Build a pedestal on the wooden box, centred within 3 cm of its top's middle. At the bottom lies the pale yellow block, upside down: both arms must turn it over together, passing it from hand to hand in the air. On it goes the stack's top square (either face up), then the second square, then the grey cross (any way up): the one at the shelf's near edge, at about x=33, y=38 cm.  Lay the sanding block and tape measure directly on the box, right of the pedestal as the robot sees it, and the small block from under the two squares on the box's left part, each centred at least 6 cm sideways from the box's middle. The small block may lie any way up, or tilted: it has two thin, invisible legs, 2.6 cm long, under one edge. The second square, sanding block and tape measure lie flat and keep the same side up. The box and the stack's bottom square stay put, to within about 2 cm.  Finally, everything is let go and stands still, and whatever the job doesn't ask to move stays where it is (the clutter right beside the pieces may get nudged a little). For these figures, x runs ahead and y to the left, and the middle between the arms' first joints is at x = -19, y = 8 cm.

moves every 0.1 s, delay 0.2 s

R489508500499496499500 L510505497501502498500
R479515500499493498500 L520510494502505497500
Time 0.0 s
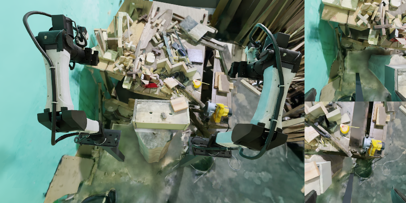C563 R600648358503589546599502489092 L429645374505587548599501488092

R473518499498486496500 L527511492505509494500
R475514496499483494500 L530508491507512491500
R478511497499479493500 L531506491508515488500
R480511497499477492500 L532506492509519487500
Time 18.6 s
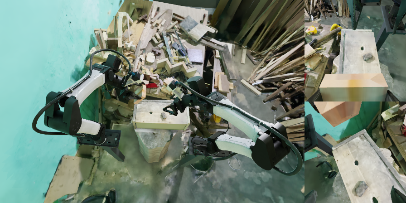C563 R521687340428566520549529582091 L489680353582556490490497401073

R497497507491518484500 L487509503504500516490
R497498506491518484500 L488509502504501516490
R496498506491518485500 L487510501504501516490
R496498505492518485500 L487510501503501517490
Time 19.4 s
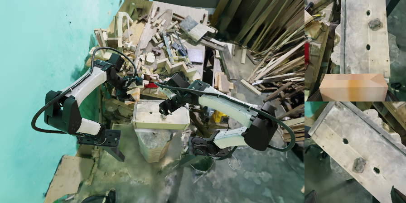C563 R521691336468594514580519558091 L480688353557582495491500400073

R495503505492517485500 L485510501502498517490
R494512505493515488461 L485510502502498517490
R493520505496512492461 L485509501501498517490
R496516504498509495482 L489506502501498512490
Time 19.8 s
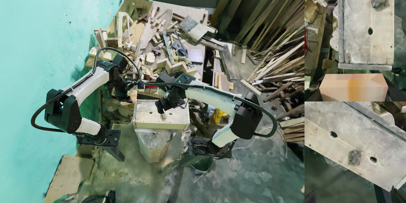C563 R521694336488599506590508544081 L476692353541591497491501400073

R497515502499505496500 L490505502501498510490
R497516502499503498500 L491504501501498508490
R497519502499502498500 L492504499500499508490
R500520499498501497500 L492504498499499507490
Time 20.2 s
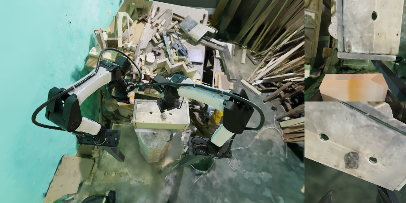C563 R520699337495600502593503536053 L473695353529596499492501400073

R501516498498501497500 L494503498499499505490
R501513498499501497500 L494504498499499504490
R501512499 L493505497499499504490
R501513498 L492507496498499504490
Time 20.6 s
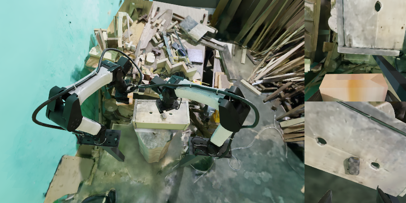C563 R520703337497600501593503536053 L471696354523597500492502400073

R501514498499501497500 L490509494497500505490
R501513498498501497500 L490511493497500505490
R501511498 L491510493497500504490
R501508499 L493509493496500503490
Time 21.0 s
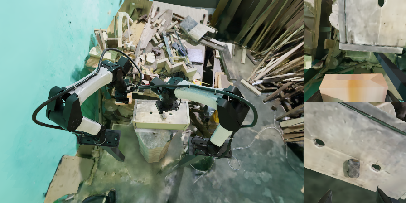C563 R520706337497600501593502536053 L469696354520598502493503400073

R501507499 L495507493497500502490
R500506499 L495506493497500502490
R501506499 L495506493497500502490
R501506499 L496506493497500502490
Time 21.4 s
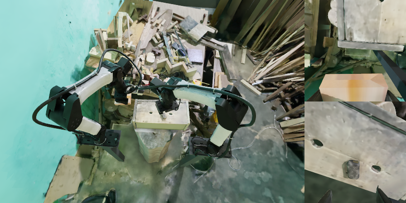C563 R520706337498600501593502536053 L468697354518598501493503400073

R501505499 L497504494497500501490
R500503499 L498503496
L499502498
L499501498
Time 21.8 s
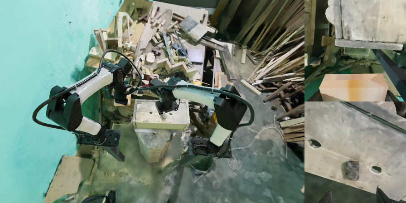C563 R520708337499600500594501535053 L468698353517599500493501400073

hold
hold
hold
hold
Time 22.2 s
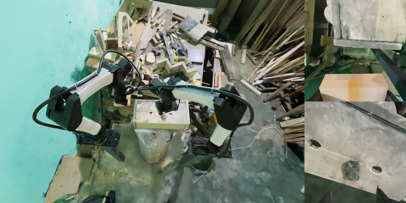C563 R520708337499600500594501535053 L468699353516599499493501400073

R499510499
R498520499500499499500
R500526497
R501527497498499497500
R502520498
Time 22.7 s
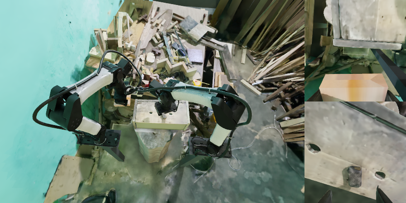C563 R519712337499600501594501535053 L468699352516599499493500400073

R501515499
R501508500
R500504500
hold
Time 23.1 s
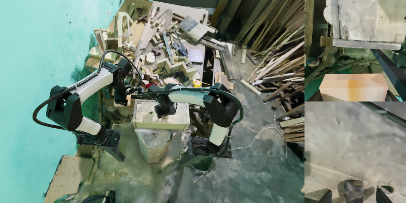C563 R519719336501600499593499536053 L468699352517599499493500400073

hold
hold
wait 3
R500500500500500500465
R500500500500500500465
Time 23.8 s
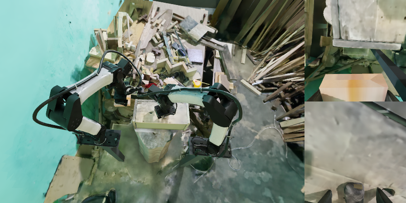C563 R519720336501600499593499536053 L468699352517599499492500400073

R500500500500500500483
R500500500500500500495
R500500500500500500495
R500500500500500500495
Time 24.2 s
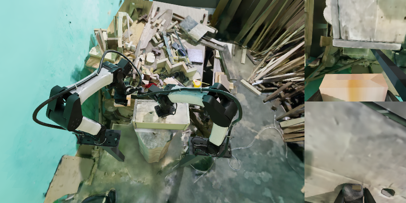C563 R519720336501600499593499536023 L468699352517599499492500400073

R500496500500500501505
R499492501501500502500
R498483502503500504500
R497475502505500506500
R497475503505500506500
R497480502504500505500
R499488501502500503500
R500491501
R500491500
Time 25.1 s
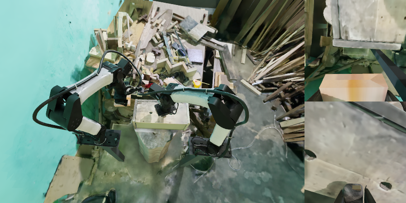C563 R518716337497600503593502536023 L468699352517599499492500400073

R500491500
R500492500
R500495500
R501498500
hold
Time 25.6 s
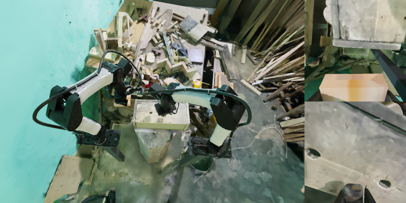C563 R518714337495600504593503536023 L468699352517599499492500400073

hold
hold
R506496499499493499500
R511492497499485498500
R513492498500478499500
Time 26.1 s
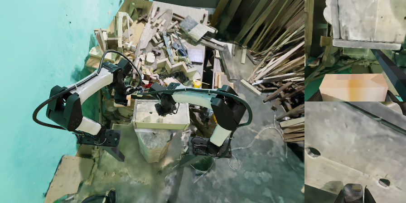C563 R518714337496600504593503536023 L468699352517599499492500400073

R514494500500475499500
R516498499499473498500
R516501498499471498500
R515501498499471498500
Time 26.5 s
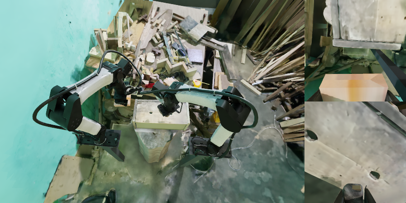C563 R523711336497600503585501553023 L468699352517599499492500400073

R515501497498470498500
R516503498498471498500
R518505498498471498500
R519510497499478499500
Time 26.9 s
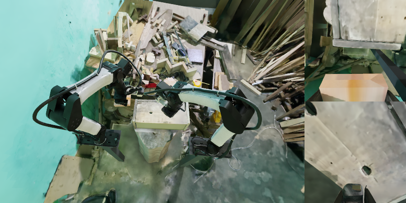C563 R528711335499600501567500575023 L468699352517599499492500400073

R517512497499486500500
R514513498500492500500
R507509502501496501500
R505508502
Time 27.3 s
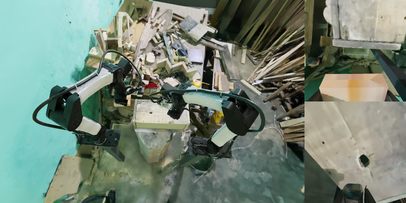C563 R535714333502600498551501586023 L468699352517599499492500400073

R504508503
R505509503
R504508503
R504507503
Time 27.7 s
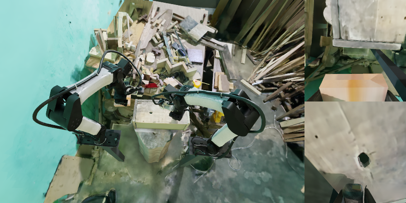C563 R537717332502600498548501587023 L468699352517599499492500400073

R504507503
R503507502
R501505503
R500502503
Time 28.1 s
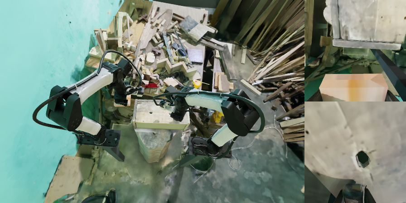C563 R539719332502600498548501588023 L468699352517599499492500400073

R499501504
R499501504
R499501504
R500501503
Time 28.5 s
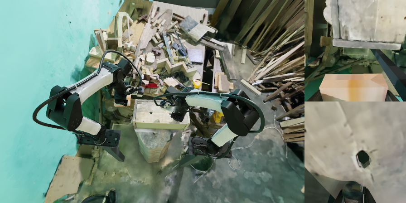C563 R539720332501600498548501588023 L468699352517599499492500400073

hold
hold
hold
hold
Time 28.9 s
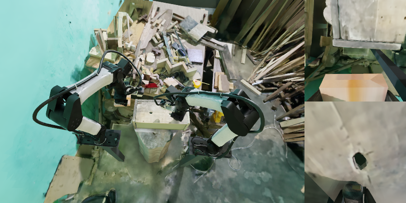C563 R539720333501600499548500588023 L468699352517599499492500400073

R500501500499500500530
R500501499499500500530
R500501499499500500516
hold
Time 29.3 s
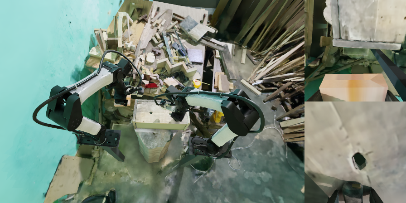C563 R539720333501600499548500588044 L468699352517599499492500400073

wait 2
R499497500501500501500
R499493501502500502500
R498484502504500504500
R498475503507500506500
R502467509506500506528
R509463514503500503528
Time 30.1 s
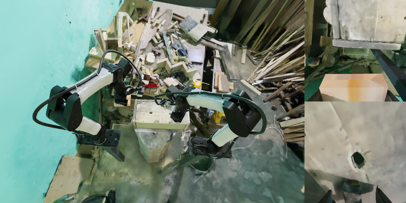C563 R538718334498600502548499588052 L468699352517599499492500400073

R513472526503499504513
R511479539505498508500
R514487540505496508500
R513492540504494509500
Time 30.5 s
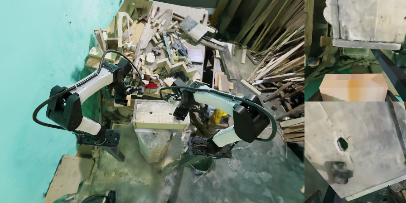C563 R544711338497600504551498586080 L468699352517599499492500400073

R512496541504493510500
R512499540503493510500
R512499540503493511500
R511499541504493511500
